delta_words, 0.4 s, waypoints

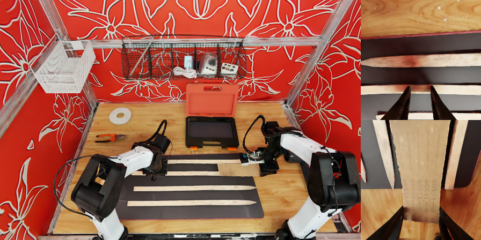R 344 824 416, -9 100 -2, 1 2 100, 58. L -113 855 417, -1 98 20, 100 1 -1, 37. Camera 875, -1 76 65, 100 1 0

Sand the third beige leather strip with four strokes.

R left 61 up 5 near 6 cw 2 close 16 L left 2 down 11 near 5 tipnear 1 open 1
